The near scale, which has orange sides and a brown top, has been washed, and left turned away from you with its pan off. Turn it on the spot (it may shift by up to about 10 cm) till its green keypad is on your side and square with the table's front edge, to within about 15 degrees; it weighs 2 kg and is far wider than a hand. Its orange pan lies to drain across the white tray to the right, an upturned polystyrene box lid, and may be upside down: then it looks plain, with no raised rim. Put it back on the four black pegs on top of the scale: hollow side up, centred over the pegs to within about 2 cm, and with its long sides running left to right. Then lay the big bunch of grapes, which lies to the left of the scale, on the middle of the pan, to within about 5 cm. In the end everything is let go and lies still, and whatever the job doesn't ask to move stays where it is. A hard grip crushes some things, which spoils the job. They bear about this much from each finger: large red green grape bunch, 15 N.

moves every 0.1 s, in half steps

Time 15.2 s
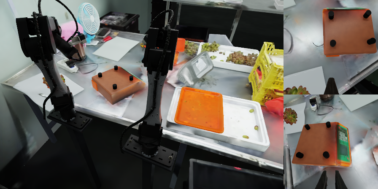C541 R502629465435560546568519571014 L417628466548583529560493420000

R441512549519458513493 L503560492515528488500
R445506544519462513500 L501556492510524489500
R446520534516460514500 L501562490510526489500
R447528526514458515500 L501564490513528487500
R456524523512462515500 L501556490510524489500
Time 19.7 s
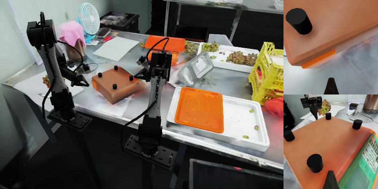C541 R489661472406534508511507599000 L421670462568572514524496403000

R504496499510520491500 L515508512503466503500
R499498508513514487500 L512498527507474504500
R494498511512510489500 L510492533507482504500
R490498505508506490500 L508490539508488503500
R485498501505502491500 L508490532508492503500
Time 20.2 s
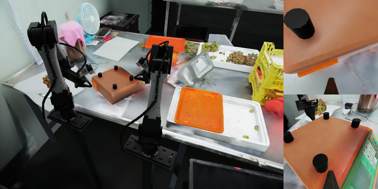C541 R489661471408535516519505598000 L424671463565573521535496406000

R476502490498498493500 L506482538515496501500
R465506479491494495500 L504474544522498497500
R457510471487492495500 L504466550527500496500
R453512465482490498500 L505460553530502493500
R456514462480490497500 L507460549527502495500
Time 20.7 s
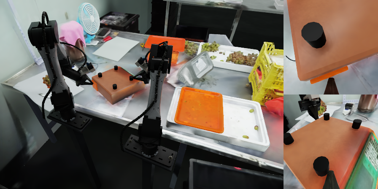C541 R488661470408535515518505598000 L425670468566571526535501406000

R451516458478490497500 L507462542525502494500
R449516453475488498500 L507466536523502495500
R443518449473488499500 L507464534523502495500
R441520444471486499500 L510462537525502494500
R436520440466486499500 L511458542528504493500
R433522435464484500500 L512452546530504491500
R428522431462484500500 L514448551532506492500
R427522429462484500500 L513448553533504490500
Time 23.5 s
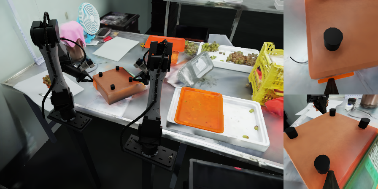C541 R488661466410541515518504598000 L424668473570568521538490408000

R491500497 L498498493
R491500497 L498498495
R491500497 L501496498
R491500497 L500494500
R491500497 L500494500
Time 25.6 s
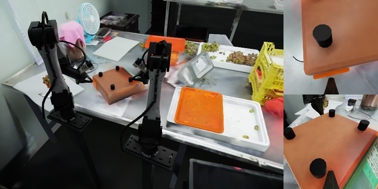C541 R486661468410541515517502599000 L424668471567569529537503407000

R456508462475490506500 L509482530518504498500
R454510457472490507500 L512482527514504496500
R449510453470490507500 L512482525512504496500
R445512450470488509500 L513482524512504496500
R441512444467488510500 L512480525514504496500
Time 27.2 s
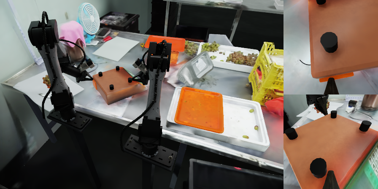C541 R486661467409539514517504598000 L424666474568567531537505407000

R420508418463482502500 L533474558516510484500
R420506418464480500500 L536474561518510485500
R420504420466480501500 L538476562518510483500
R421506422466480501500 L541476559518510483500
R419504422466480499500 L544478557518512483500
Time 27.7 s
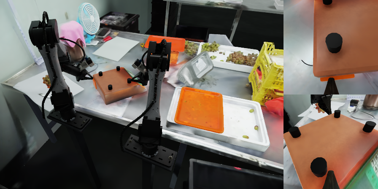C541 R485661464409539513517505599000 L424666476568566530538502408000

R419504422468480500500 L546480558518512483500
R500500500500500500500 L500500500500500500500
R500500500 L500500500
R496500501 L503500497
R494500498 L504500499
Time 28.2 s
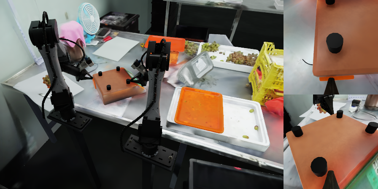C541 R484661463409539513516505599000 L423666477568566530539502408000

R494500498
R494500498
R494500498 L504500499
R494500498 L504500499
R499500504498498493500 L502506501497500501500
R504498508499498491500 L500512500494500504500
R507498511499498489500 L498518499492500506500
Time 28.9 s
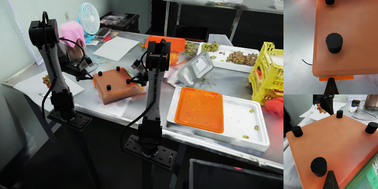C541 R484661463409539513516505599000 L423666476568566530539502408000

R512496515502500488500 L496524499491500508500
R516498516503500486500 L494530498488500511500
R521498518505502487500 L492534499485500512500
R508500507499500489500 L500526506491500508500
R496504494494498494500 L509514516497502501500
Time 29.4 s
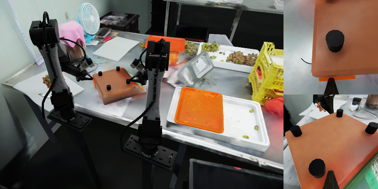C541 R483661464410542512515505599000 L423667477567569529538501408000

R486504485489496496500 L516502520503504497500
R477506475485494499500 L523496525508506494500
R472506471483492500500 L524494527509506492500
R469508468480492502500 L528490529511508491500
R464508464478490501500 L531486532514508490500
R459508459476490502500 L535484535517510489500
R454508455473490504500 L536480538517510487500
R451510452471488505500 L540476539520512486500
R447510446469488504500 L543472542522512484500
R442510442466486505500 L546470545523514482500
R440510439466486505500 L547468548523514482500
R439510437466486505500 L548468550523514482500
R437508436466486505500 L550468553524514481500
R436508434466484505500 L551470555522514480500
R435508431469484504500 L554470559522516480500
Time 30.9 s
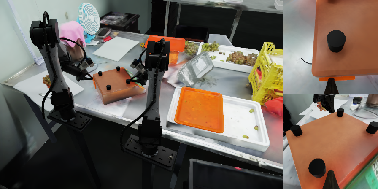C541 R483661463410542511515506599000 L423667477567568529539500408000

R435506431469484504500 L556470557522516480500
R500500500500500500500 L500500500500500500500
R500500500 L500500500
R494500498
R494500498 L504500501
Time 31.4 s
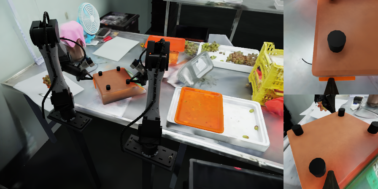C541 R483661463410542511515506599000 L423667477567568529539500408000

R495500496
R495500496 L504500501
R501500503501500498500 L502506501497500501500
R508498507504502495500 L498514499495500502500
R517496512506502494500 L497520497492500506500
R522496516507504492500 L493526496489500507500
R509498505502502494500 L501518504494502504500
R496500494497498497500 L510510514502504501500
R486500485492496497500 L516502520506506496500
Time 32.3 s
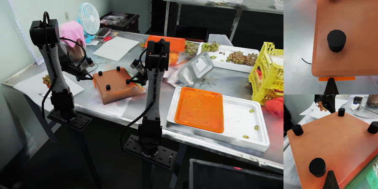C541 R483661463410542511515506599000 L423667477567569529539500408000

R476502477487494500500 L523496525509508492500
R471504473485494501500 L527492526511508491500
R469504468485492501500 L528488529512510489500
R464504464482492502500 L531486532515510488500
R459504460480490504500 L535482533517510487500
R455504457477490505500 L538480536518512485500
R451506452475490504500 L541476540520512484500
R446506448473488505500 L545472541523514482500
R442506442470488507500 L546468543524514481500
R440506441470486507500 L550468547524516481500
R439506439470486507500 L551468549524516481500
R437504436470486507500 L552468552524516479500
R437504436471486505500 L553468554522516478500
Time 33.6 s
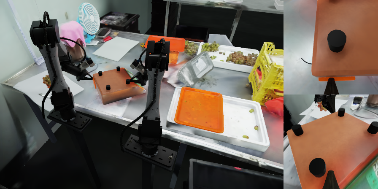C541 R483661463410542511515506599000 L423667478567569528539499408000

R436504434471486505500 L556470557522516478500
R434502433471484505500 L556470557522516478500
R434502433471484505500 L559472556523516476500
R432500434473484504500 L560474552521516476500
R432500432473484504500 L562474555521518476500
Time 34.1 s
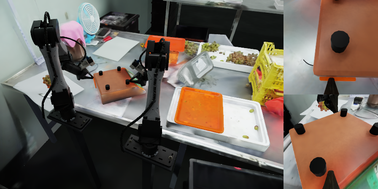C541 R483661462410542511515505599000 L423667480568568528539498408000

R430500432473482504500 L563474556521518476500
R500500500500500500500 L500500500500500500500
R500500500 L500500500
R494500498
R494500498 L504500501
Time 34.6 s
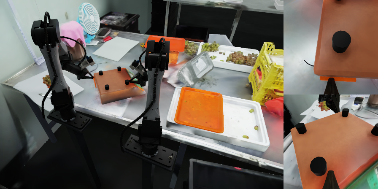C541 R482661461410542511515505599000 L423667480568568528540498408000

R494500498 L504500501
R494500498 L504500501
R506486502 L493486496
R518472508 L480472491
R516472508 L482472492
R516476508 L483480494
R517488506 L485490499
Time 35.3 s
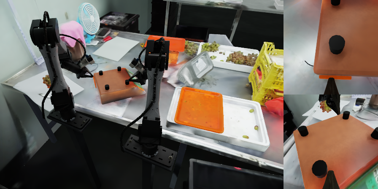C541 R482659461410542509513506599000 L423664479568568527539499408000

R519492506 L485494501
R518492508 L484494503
R518492508 L484494503
R518494508 L487496502
R518496510 L494500500
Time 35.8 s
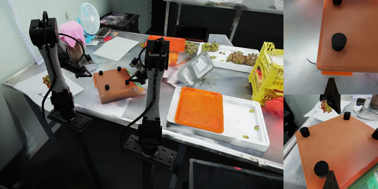C541 R482658461410542508512507599000 L422663479568568528539499408000

R514498509
R512498508
R508498507
R504500506
R501500504
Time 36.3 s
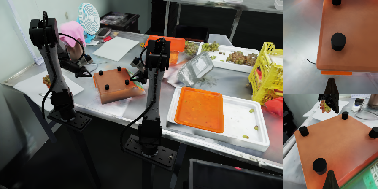C541 R484658462410542509513507599000 L422663479568568528539499408000

hold
hold
hold
hold
hold
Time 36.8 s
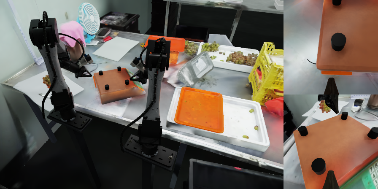C541 R484658462410542510513506599000 L421663479568568528539499408000

hold
hold
R501502498 L500506500504490495500
R501504498500504500500 L501512498507480492500
R501506496500506500500 L502518494508470488500
R503508492500508500500 L503514499513462486500
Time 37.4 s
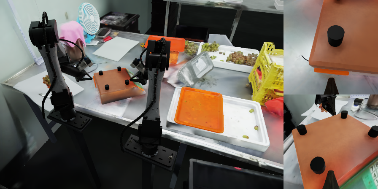C541 R484660462410542510514506599000 L422668476568566532547495412000

R503502492503510499500 L499500515520456486500
R504490499507510498500 L495492526525452488500
R506490500508510494500 L491488533527452488500
R506492500506510494500 L490488535529450489500
R507494498504510493500 L490484537529454491500
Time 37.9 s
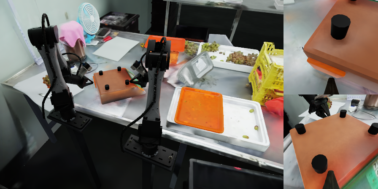C541 R483661461409539516519504598000 L423672473562557554569493428000

R507496498503510492500 L488488536528456493500
R501496496501508492500 L491486537522466497500
R498496493501506492500 L496480537518478502500
R491496490499504491500 L500474538518486504500
R487496487498504493500 L505478529515490505500
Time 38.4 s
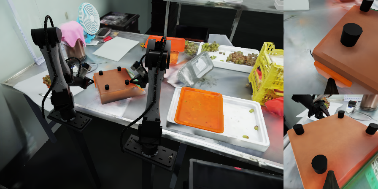C541 R483661461410539520522502597000 L424672477557550565577494437000

R478496478491500495500 L509478522514496503500
R466496469488496498500 L514476515514502503500
R462498464485492501500 L520472515516508501500
R455498457482490502500 L526466515519512500500
R450498453480488504500 L528462516522514499500
R447498450479488506500 L533460515522514497500
R442498446477486507500 L537456517524516498500
R438498441475486506500 L538454517525518496500
R433498437474484508500 L543450517527520496500
R430498434471482509500 L547448518529522495500
R425496428469482511500 L549444517529524495500
R420496424466480512500 L553442518532526494500
R420496424467480510500 L555444519530528493500
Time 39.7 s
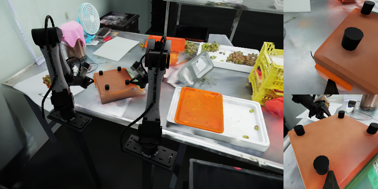C541 R483661460410538520523503597000 L424671477556549566578494438000

R419496422469478511500 L556444521530528491500
R417494421470476509500 L558446522529530491500
R416494418472476507500 L559448525529530489500
R416492418472474507500 L561452525527530488500
R415492420475474506500 L564454524525532488500
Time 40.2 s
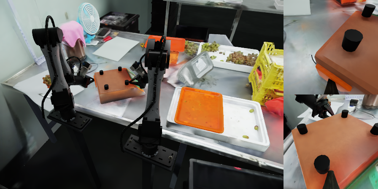C541 R482661459410540518521505598000 L425671479558547567577495437000

R413490420475472504500 L564456522524532487500
R413488422477472505500 L566460518521532488500
R413488422479472506500 L569464513519532488500
R412486423479472506500 L571466509519534488500
R413486426481472506500 L571468508517534487500
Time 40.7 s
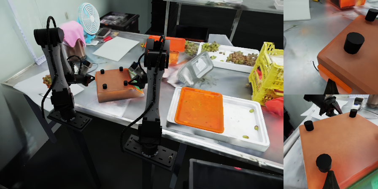C541 R481661457410542514517505598000 L426670483561544567575496434000

R411484427482472504500 L574470506515536486500
R412484430484472505500 L576472501513536486500
R411482432485472506500 L577474497512536485500
R413480434485472506500 L578476493510538484500
R500500500500500500500 L500500500500500500500
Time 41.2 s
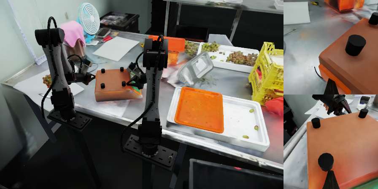C541 R479661454410543509513505599000 L426670487563541566573496432000

R500500500500500500500 L500500500500500500500
R496498501 L496498488
R494500498 L500498487
R494500498 L503498486
R494500498 L503496491
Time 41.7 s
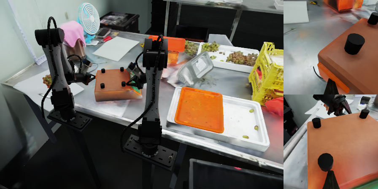C541 R479661455410543509512504599000 L426670486564541565573494432000

R494500498 L503494492
R495500496 L502494494
R495500496 L502494494
R497500497 L501492496
R497500497 L503492499
R497500497 L501492503
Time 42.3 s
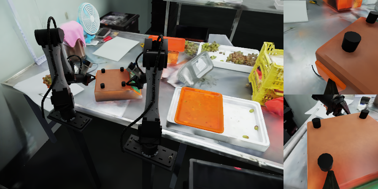C541 R479661455410543509512504599000 L426670485564542564573494432000

R497500497 L501494504
R497500497 L498494506
R497500497 L498494506
R497500497 L499496504
R497500497 L499496504
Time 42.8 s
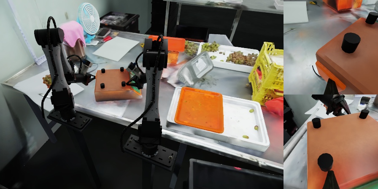C541 R479661455410543509512504599000 L426669485564541565573495431000

R497500497 L499498504
R497500497
R498496493502498494500 L494504506501496504500
R499494489503498486500 L489510509499494508500
R485492482501494490500 L505506504501500504500
R473490474498492495500 L520500498502506501500
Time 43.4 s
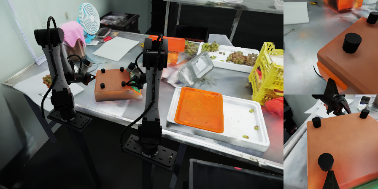C541 R479661455411544510512503599000 L426669485563541565573496432000

R462488468494490498500 L531494496501512496500
R453486463491488501500 L539492492502516494500
R450486460489486502500 L544490490503518492500
R445484456488486504500 L549488487503520491500
R440484454485484506500 L554486485503524491500
R435482450485484507500 L559484482504526489500
R430482446484482509500 L563482482505528487500
R426480443482482511500 L568478479505532485500
R423480442482480511500 L572478480505534485500
R421480439483478511500 L574478481505536485500
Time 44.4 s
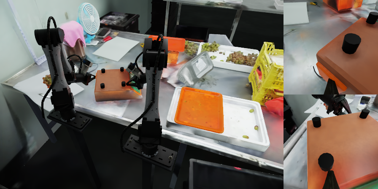C541 R478661454411544510512503599000 L426669485563541565573497431000

R419478441484478509500 L578480482506538483500
R418478442487476508500 L580482483504540482500
R500500500500500500500 L500500500500500500500
R500500500500500500500 L500500500
R506502502 L505500498
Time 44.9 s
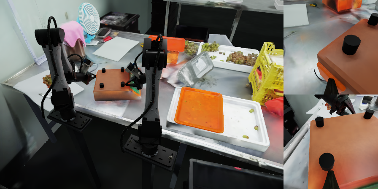C541 R477661453411544508511504599000 L427669487564541565572498431000

R506502502 L506500496
R505498498504500501500 L502508507498496499500
R503496492508500503500 L499514516496490499500
R492494487504498506500 L513510511498496495500
R479492480502494507500 L529508501496504492500
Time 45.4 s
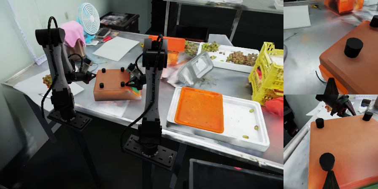C541 R477661453409541510512503599000 L427668488563540567573499432000

R472492476497492503500 L538508494497512490500
R467492472494492504500 L546506488497516490500
R464490469494490504500 L549504485498518489500
R460490467494490506500 L555502483498520489500
R457490464492488506500 L557502481498522489500
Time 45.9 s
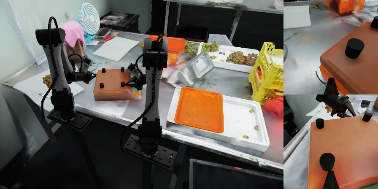C541 R477661453409540510512502599000 L427668488563539567574498432000

R453490463491488508500 L562500479498526487500
R450488460491486508500 L567498478498528487500
R447488458490486509500 L570498475499530485500
R443488455489486509500 L575496473499532485500
R442488455488484511500 L577494472500534483500
R440486454489484509500 L579496472498536482500
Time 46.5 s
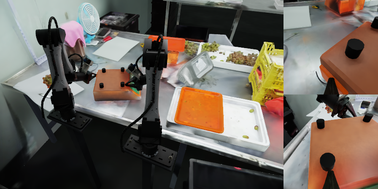C541 R477661453409540510512502599000 L427668488563539567574499432000

R439486456489484509500 L581496475498538482500
R439486456491484508500 L582496477496542482500
R438484458493486508500 L584498478496544482500
R438484458494486506500 L585498474494546481500
R439484462494486504500 L584500472494546481500
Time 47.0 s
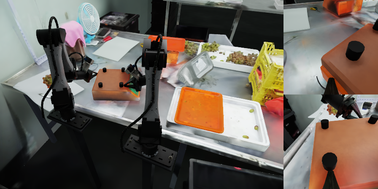C541 R475661451408538509511504599000 L428667491565538565571499429000

R442484465496486505500 L584502470492546480500
R445484469499486504500 L585504468492546480500
R445482470499486504500 L586506464490546480500
R446482473501488503500 L587506462490546480500
R447482476501488503500 L588508460488546479500
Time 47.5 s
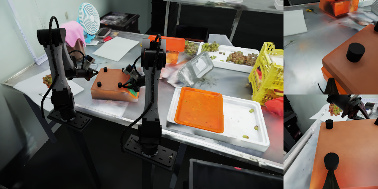C541 R473661450407537508510505599000 L429666494569538561566501425000

R449480476504488501500 L588510460488546479500
R448480478504488501500 L588510458487546476500
R450480481506488502500 L589512456487546476500
R449480483506488500500 L590512455484546478500
R451478483508488501500 L590512453482546477500
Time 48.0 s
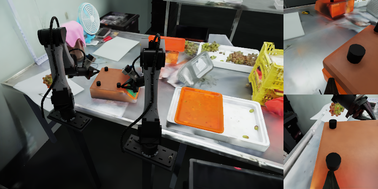C541 R472661449407537507510505599000 L430666496573537557561502421000

R450478485508488501500 L589514450482546477500
R452478486508488501500 L591516449482546477500
R453478488510488501500 L591516449481544476500
R453478488510488501500 L592516447481544476500
R453476490513488500500 L593518445479544476500
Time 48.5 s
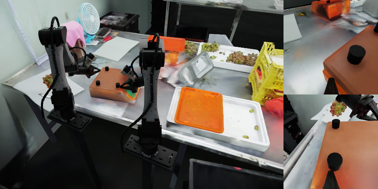C541 R470661448407537507510506599000 L431665498576537553556503417000

R500500500500500500500 L500500500500500500500
R500500500 L500500500500500500500
L504502495
L506502496
L504502495
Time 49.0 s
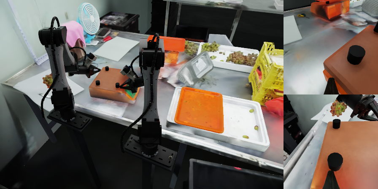C541 R470661448407537507510506599000 L432665499577537553555504417000

L504504495
R498498499503500499500 L504516495492510499500
R497496501503500497500 L502528494487518500500
R497496501504502495500 L500540494484526499500
R497494503507504492500 L501556485477532499500
R499494504508504490500 L508564471473528497500
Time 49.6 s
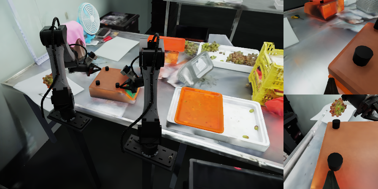C541 R470661448407537508511505599000 L432667503581539544545506411000

R499492504508504488500 L511556462474520495500
R489490501507500492500 L525538451476516490500
R480486497508496494500 L535526453479516487500
R475484498508494496500 L541524453478514484500
R470482496509492499500 L546522452477516481500
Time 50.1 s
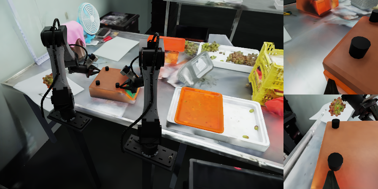C541 R470661448408538509512505599000 L432669501583541538540505408000

R466482495509490499500 L549520449476516479500
R464480494509490499500 L554520447474518478500
R462480493508488501500 L557520444474518476500
R458478492510488501500 L560518442472518476500
R455478491510488501500 L565518440471520473500
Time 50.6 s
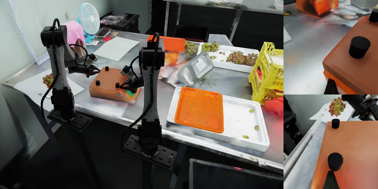C541 R470661448408538509512505599000 L432669501583541538540505408000

R453476490510486501500 L568518437471522473500
R451476488509486503500 L571516434469522473500
R450474487511484504500 L576516431470524471500
R447474488511486504500 L578516434470526471500
R447474488511486504500 L581516435468526470500
R445474488513488505500 L583518437468528470500
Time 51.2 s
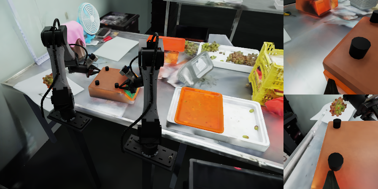C541 R468661447408538508511506599000 L432669501584540537539504408000

R448474491514488503500 L587518439467530472500
R453472495515490501500 L587518439467530472500
R456472498515492501500 L588520439469530474500
R460472501516494501500 L589520437469530474500
R461472503519494500500 L590522440468530476500
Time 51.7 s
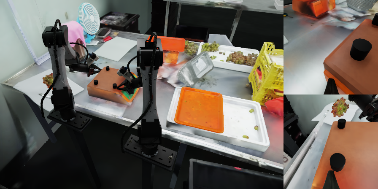C541 R465661445408537508511507599000 L434669502586539533535502406000

R462472506519496500500 L593524439468530476500
R463470509519496500500 L593524439467530478500
R466470512522496499500 L593524439467530478500
R468470514522496499500 L593526439467530478500
R469470517522498497500 L593528437467530478500
